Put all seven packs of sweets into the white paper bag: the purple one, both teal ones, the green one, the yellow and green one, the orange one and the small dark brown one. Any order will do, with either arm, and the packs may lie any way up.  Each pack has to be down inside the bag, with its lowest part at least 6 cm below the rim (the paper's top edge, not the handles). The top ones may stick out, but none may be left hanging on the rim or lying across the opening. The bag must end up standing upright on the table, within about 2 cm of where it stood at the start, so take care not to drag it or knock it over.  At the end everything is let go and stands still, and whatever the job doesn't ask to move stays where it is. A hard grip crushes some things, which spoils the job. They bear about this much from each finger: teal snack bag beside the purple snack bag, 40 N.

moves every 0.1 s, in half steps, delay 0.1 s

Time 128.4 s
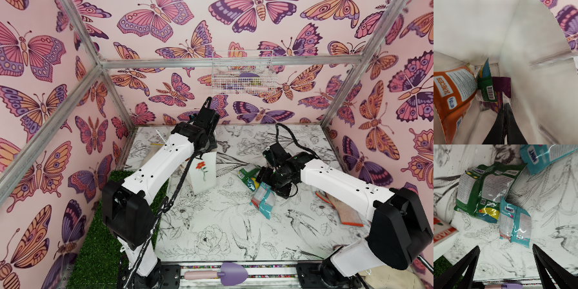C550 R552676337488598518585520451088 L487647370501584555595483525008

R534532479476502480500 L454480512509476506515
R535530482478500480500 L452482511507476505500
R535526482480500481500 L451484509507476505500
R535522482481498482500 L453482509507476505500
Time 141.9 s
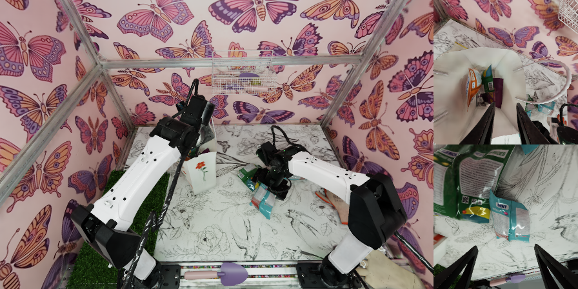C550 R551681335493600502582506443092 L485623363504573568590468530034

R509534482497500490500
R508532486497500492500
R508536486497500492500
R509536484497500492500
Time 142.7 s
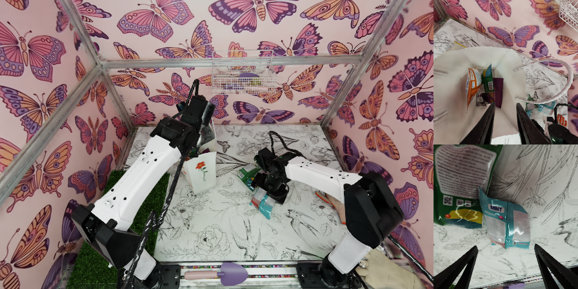C550 R551687333496600502583504444092 L485623363504574567590469529034

R508520486496500494500
R509518484496500494500
R510518485494500493500
R511518483494500493500
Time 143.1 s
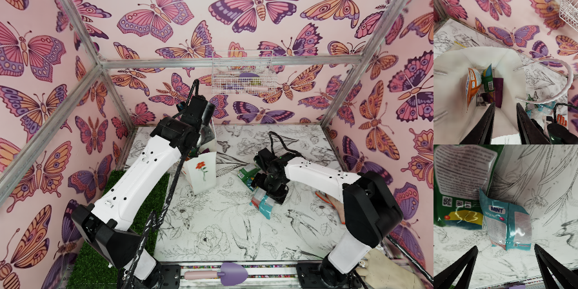C550 R551688334496600503583505444092 L485623363504574567590469529034

R511516483494500493500
R511516483494500493500
R510516485494500493500
R509516484494500493500
R509516484496500494500
R509514484496500494500
R510514485496500494500
R510514485496500494500
R511514483496500494500
R510514485496500494500
R511514483494500493500
R510514485496500494500
R510512485496500494500
R509512484496500494500
R510512485496500494500
R510514485496500494500
R510514485496500494500
R510514485496500494500
R511512483494500493500
R511512483494500493500
R508512486496500494500
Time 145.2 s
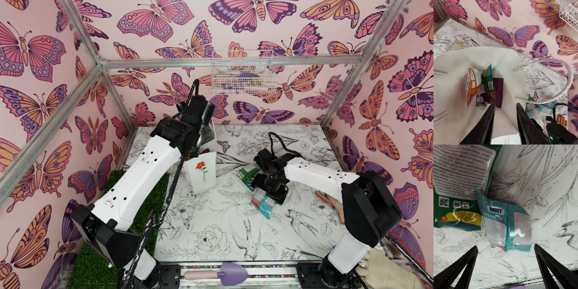C550 R551688334496600502583504444092 L485623363504574567590469529034

R507510488496500494500
R508526486496500494500
R509540484496500494500
R509540482494500493500
R505540487496500494500
R503534493
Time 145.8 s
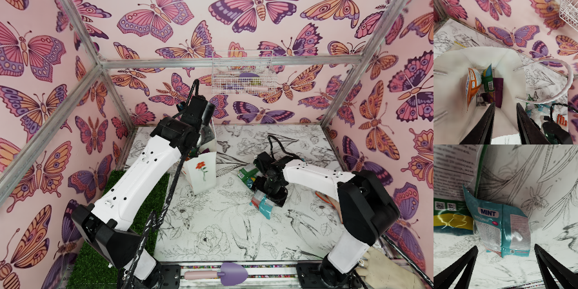C550 R552692332498600500583502444092 L485623363504574567590469529034

R503532493
R503530493
R503528493
R504528491
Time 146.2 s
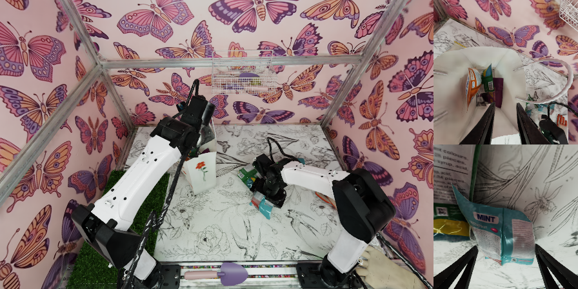C550 R552695333498600501583502444092 L485623363504574567590469529034

R506526490
R506524490
R506524491
R506520490
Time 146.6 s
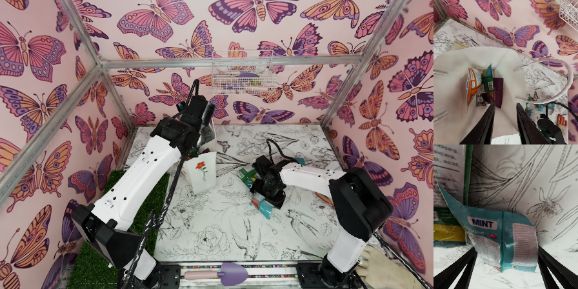C550 R552698333498600501583502444092 L485623363504574567590469529034

R507520488
R507520488
R507520488
R507520488
R507520488
R507520488
R507520488
R507520488
R507520488496500499495
R507520488496500499495
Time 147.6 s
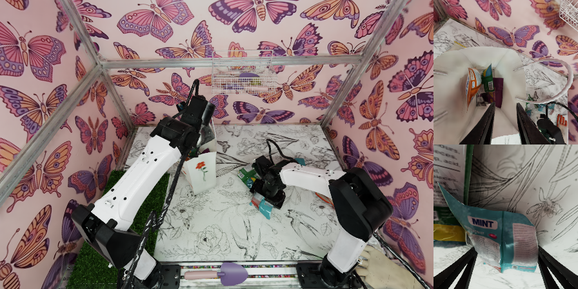C550 R552698333499600502583502444091 L485623363504574567590469529034

R506520490496500499493
R504518491496500499493
R504518491496500499493
R501518492496500500493
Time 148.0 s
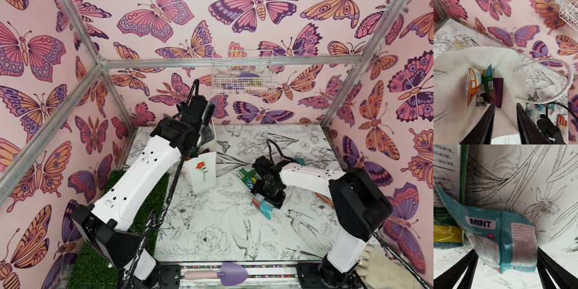C550 R553698332500600501583501444085 L485623363504574567590469529034

R501518492497500501493
R501518492497500501495
R500518494497500501506
R500518494
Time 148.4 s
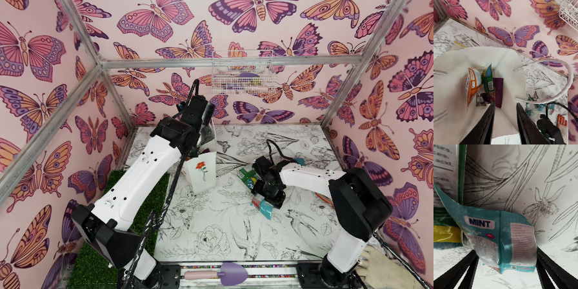C550 R553698332500600501583501444084 L485623363504574567590469529034

R500518494
R500518494
R500518494
R500518494
R500518494
R500518494
R499518493
R500508494
R500500494
R500494494
R500486494
R499480493
R498474495
R498466495
R497460497
R496462499
R495464502
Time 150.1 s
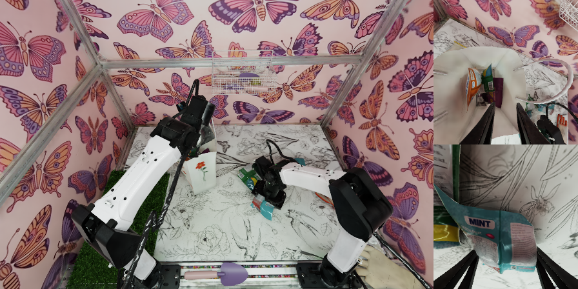C550 R553697331501600499583499444084 L485623363504574567590469529034

R492466503
R492466503504500506500
R491466505504500506500
R491466507504500506500
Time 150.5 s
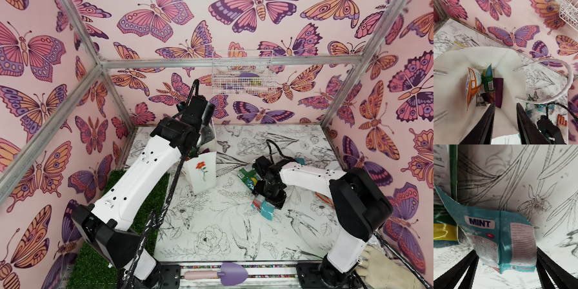C550 R554697331502600498583498444084 L485623363504574567590469529034

R491468507504500506500
R491468507504500506500
R491468507504500506500
R491468507504500506500
R491468507504500506500
R491470505504500506500
R491470505504500506500
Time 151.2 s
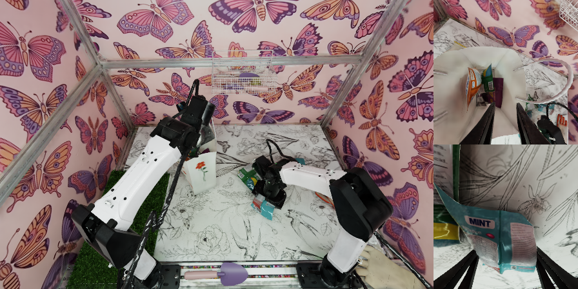C550 R553696331502600498583498444084 L485623363504574567590469529034

R493474506505500504500
R494478504
R494478504
R494478504
R494478504
R494480504
R494480504505500504500
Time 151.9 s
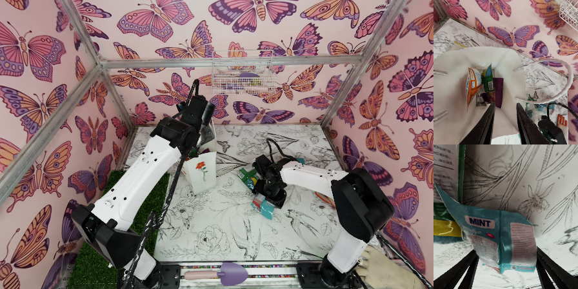C550 R553695331501600499583498444084 L485623363504574567590469529034

R494482504
R494486504
R495488502
R495488502
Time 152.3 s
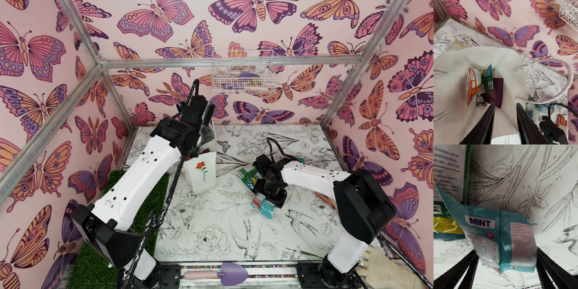C550 R553694331501600499583499444084 L485623363504574567590469529034

R495488502
R495476502 L513482479507502492500
R495464502 L523464458515502484500
R495456502 L532446442520502476500
R493436501500502506500 L535438434530498469514
R492420499499504508500 L534448436533494466514
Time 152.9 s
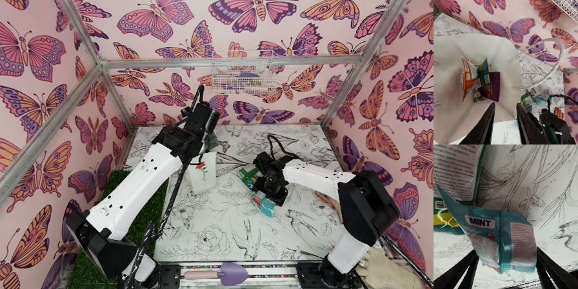C550 R552689332499600501583501444084 L491622355512570570590462523041

R493406497497504512500 L536472437530492467507
R498430495496504509500 L525476465524490473500
R495432491494504510500 L526486472525488471519
R493434491491506512500 L529494471528488468519
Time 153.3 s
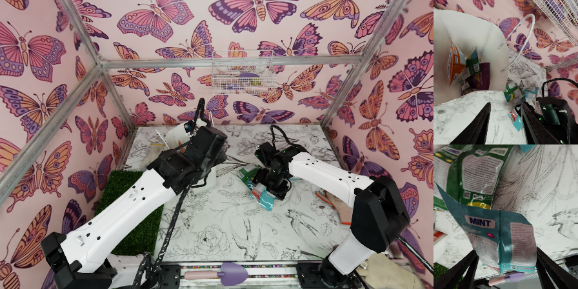C550 R550677333494600503583506444084 L498623345520563575586452518052

R488420497492508514500 L532506457529488466511
R490434498495508513500 L527488470527490470500
R483440500493508517500 L526484478529488466509
R474444500491510522500 L528490479529486464509
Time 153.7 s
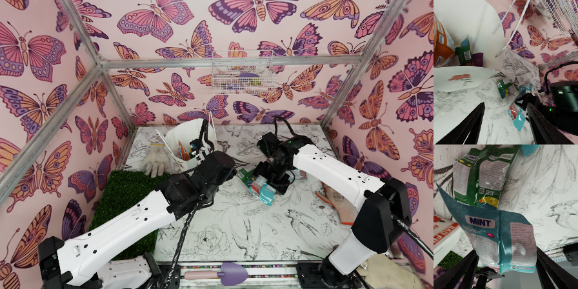C550 R548666334488599501580511441084 L505629337527554580581442512071

R462438509493512529500 L532508468530488463505
R469454507492510525500 L527494476524490467500
R465468507492510525500 L525490480526488463500
R460476510490510526500 L528488479529488460500
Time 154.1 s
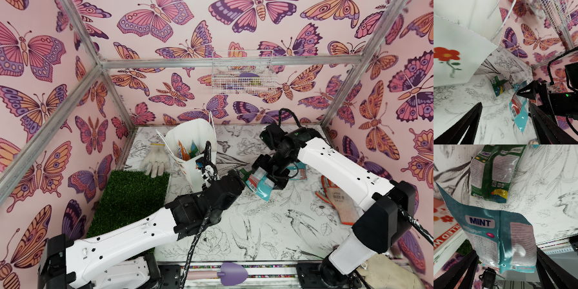C550 R543657335477597501576519438084 L511637330532544584575434507075

R450474517492512531500 L532506468529488460500
R456480519491510527500 L527496476522490466500
R450486523492510531500 L512472498516488470500
R443488529493510534500 L499462513512486475500
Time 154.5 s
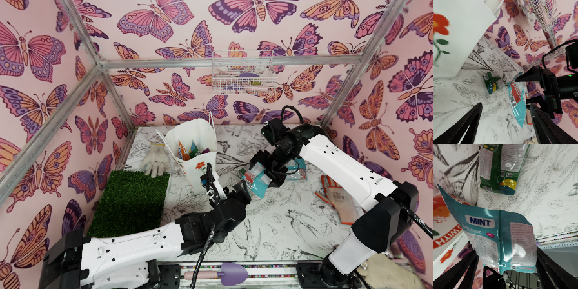C550 R539653336466594500571525434084 L516642324536534587569427500075

R440488532495512535500 L492468514509488482500
R449490529495508528500 L490480509504490489500
R454490529498508527500 L491488507503492493500
R457490528499506525500 L491492505502494494500
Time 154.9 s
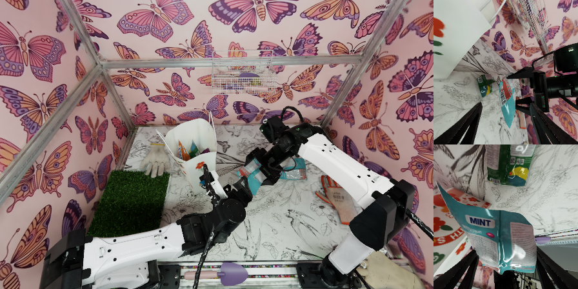C550 R533651338455589499564531429084 L517639325536528589563423499075

R457490526499506523500 L491492505502494494500
R462494526498504521500 L491492505501494496500
R464496526498504521500 L491494505501494496500
R464496526498504521500 L491494505501494496500
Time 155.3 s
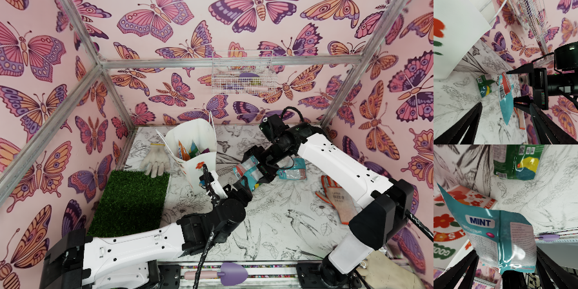C550 R530649339449586500559535427084 L517638325536528589563422499075

R464494524501504520500 L491494505501494496500
R464492524501502520500 L491494505501494496500
R470496520500502515500 L491494505501494496500
R477500519499500513500 L492494503501496496500
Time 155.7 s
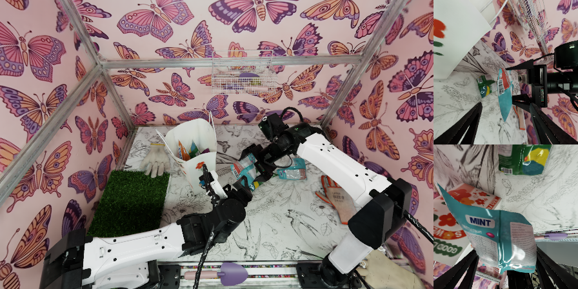C550 R527648341445583501555537426084 L517638325535528589563422499075

R480502518500500511500 L494496504
R483502517500498511500 L495496502
R483502517503498510500 L495496502
R483502517501498509500 L495496502
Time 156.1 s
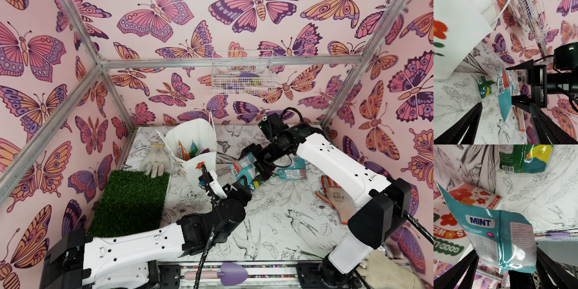C550 R526648341444583501554538425084 L516638325535527590562422500075

R483502517501498509500 L497496503
R485504516501498509500 L497496503
R485502516501498509500 L497496503
R485502516501498509500 L495496502
R483502515501498509500 L495496502
R483502515501498509500 L495496502
R483502515501498509500 L495496502
R485502516501498509500 L495496502
R485502516501498507500 L497496503
R486502514501498507500 L497496501
R488498513503498508500 L497496501
